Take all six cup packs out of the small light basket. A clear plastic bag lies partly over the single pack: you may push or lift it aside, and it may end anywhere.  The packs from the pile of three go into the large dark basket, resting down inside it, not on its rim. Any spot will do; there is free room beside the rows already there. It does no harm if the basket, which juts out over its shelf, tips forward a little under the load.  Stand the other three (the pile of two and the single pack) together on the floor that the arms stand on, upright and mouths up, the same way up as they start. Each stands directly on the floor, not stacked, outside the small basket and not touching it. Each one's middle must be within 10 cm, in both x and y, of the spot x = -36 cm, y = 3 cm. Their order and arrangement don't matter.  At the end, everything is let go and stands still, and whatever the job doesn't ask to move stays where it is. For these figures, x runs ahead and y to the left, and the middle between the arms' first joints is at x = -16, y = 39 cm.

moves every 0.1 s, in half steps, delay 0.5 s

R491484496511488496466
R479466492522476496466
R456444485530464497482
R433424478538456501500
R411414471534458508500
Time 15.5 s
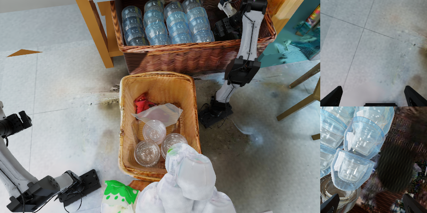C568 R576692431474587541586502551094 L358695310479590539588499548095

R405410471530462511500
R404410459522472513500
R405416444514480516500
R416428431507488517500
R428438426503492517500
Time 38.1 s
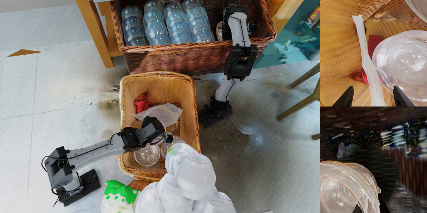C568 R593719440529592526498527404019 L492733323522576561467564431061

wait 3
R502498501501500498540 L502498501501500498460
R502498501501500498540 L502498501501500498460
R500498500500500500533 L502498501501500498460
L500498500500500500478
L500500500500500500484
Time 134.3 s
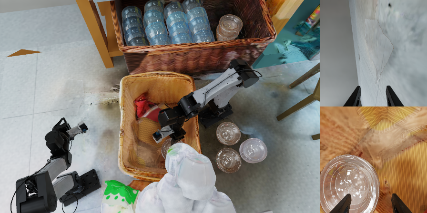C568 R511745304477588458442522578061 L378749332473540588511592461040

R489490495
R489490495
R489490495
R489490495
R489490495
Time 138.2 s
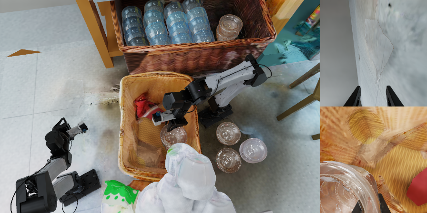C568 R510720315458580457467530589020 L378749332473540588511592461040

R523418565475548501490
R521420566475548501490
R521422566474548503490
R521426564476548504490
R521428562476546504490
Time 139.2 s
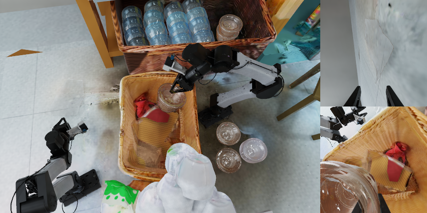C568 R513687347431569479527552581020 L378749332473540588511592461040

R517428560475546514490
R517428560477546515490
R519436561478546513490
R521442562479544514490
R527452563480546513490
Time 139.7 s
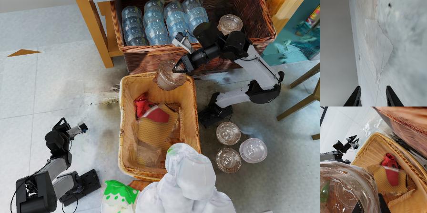C568 R515672363423563496549563560020 L378749332473540588511592461040

R531458563483546512490
R537464561486548511490
R542468563487550509490
R550480565487552507490
R555486568489554504490
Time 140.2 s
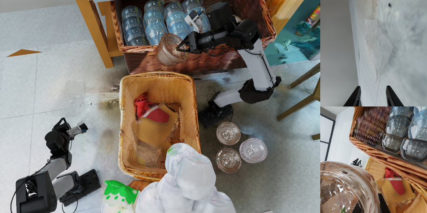C568 R519659378420558517560572535020 L378749332473540588511592461040

R561500566488554501490
R564506565490554497490
R567516563489552495490
R569522559491552491490
R572528556490550488490
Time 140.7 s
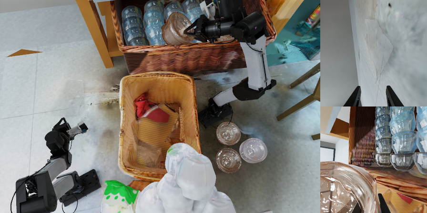C568 R527654392427557538564577508020 L378749332473540588511592461040

R574532553491550487490
R578536555490550484490
R576540554488550483490
R578540555488552483490
R581540554488552483490
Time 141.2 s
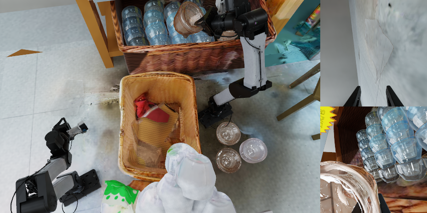C568 R539657404445564555566573481020 L378749332473540588511592461040

R583536553489554486490
R587534555491556487490
R587532555492558489490
R586530556494558490490
R584526555497560492490
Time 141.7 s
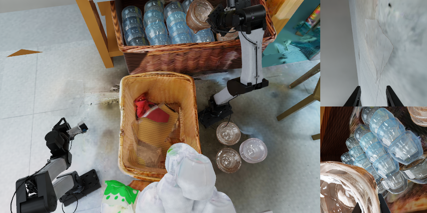C568 R552664414471573562563563456020 L378749332473540588511592461040

R584524555502560492490
R583524553505562494490
R584522551507562495490
R583522548510562494490
R582524546512564495490
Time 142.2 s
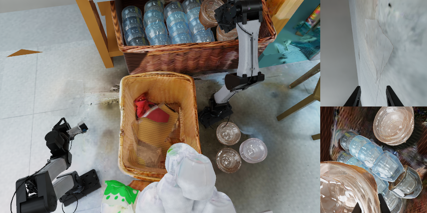C568 R567671424497580560549554431020 L378749332473540588511592461040

R574526539513560496490
R568524534513556496490
R557520529513548496490
R547518523513542496490
R540516518511536496490
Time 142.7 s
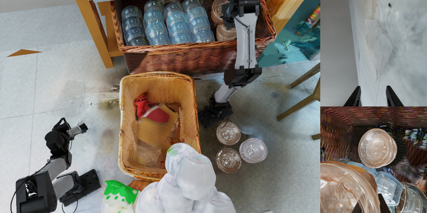C568 R580678432520580556524552418020 L378749332473540588511592461040

R535514515509530496490
R532512512509526496490
R529514510507524495490
R528514507507522495490
R528512507507522495490
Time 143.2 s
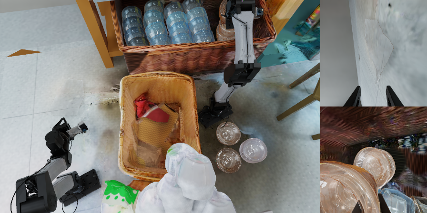C568 R588684436534578552503554416020 L378749332473540588511592461040

R526510506505520494490
R523504503504516496490
R521502504503512495490
R520502501503510495490
R520502501503510495490
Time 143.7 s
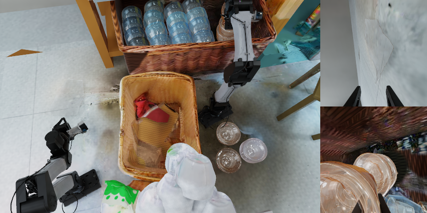C568 R590687438539577550495556417020 L378749332473540588511592461040

R520500501503508495490
R518500500503508495490
R518502500501508494490
R518502500501508494490
R518502500501508494490
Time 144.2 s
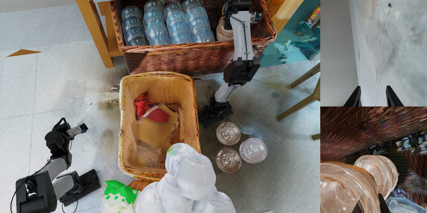C568 R591688438541577549492557418020 L378749332473540588511592461040

R518502500501508494490
R516502499501508494490
R514502498500506496490
R512502499
R509500500
R506500501
R504500500
R504500500
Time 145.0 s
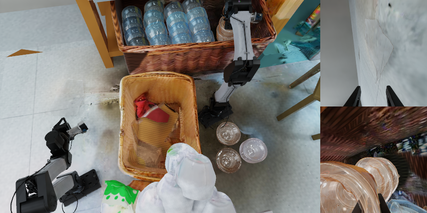C568 R592688439543576549491557418020 L378749332473540588511592461040

R504500500
R504498500
R504500500
R504500500
R504498500
R504500500
R504500500
R503514499496502498490
R503528499490500497490
R501536498487500498490
R501534498487500498490
R500528500489498499490
R499522497492498498490
R499520497492498498490
R499520497492498498490
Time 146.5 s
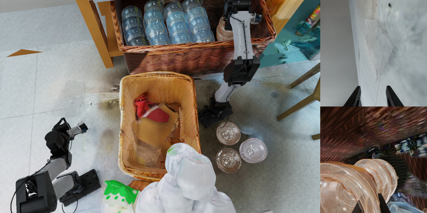C568 R593691438543578545491554416020 L378749332473540588511592461040

R498520499492498498490
R499520497491498500490
R499516497494498499490
R499510497
R497506496
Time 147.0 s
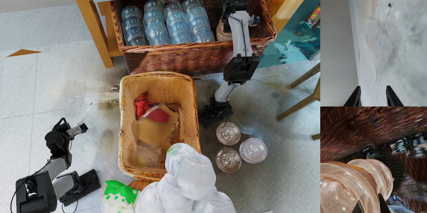C568 R593695438544580542491550414020 L378749332473540588511592461040

hold
hold
hold
hold
hold
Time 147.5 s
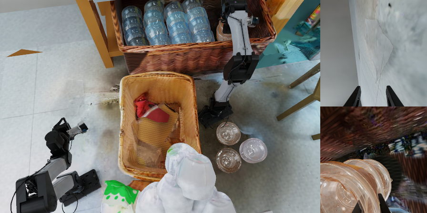C568 R593697438544581539491548413020 L378749332473540588511592461040

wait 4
R501500498498500499540
R501500498498500499540
R501500498498500499532
hold
hold
hold
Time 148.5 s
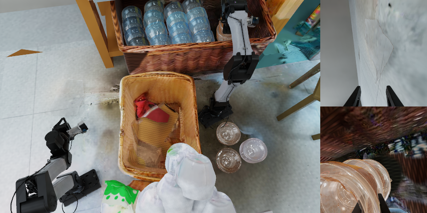C568 R593698438544581539492547412028 L378749332473540588511592461040

hold
R500466500511500501500
R499430502524500501500
R490398497535496511500
R481380488540492518500
R465378476539484529500
R453384470538478537500
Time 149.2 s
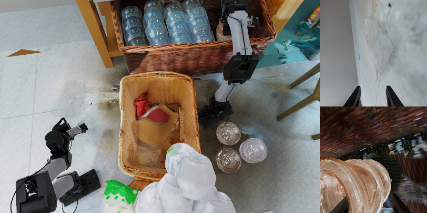C568 R593698438544581539492547412060 L378749332473540588511592461040

R447396467533474541500
R440404468532470543500
R436406468532468543500
R431404468533466541500
R445430475525472530500
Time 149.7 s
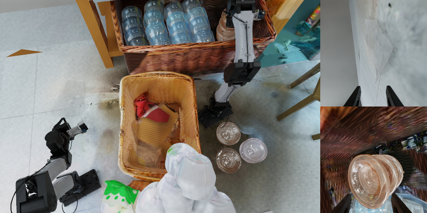C568 R590676437535573559490566425060 L378749332473540588511592461040

R459458484514480521500
R473486491506488514500
R481490497504492511500
R487492500504494509500
R488490501505496507500
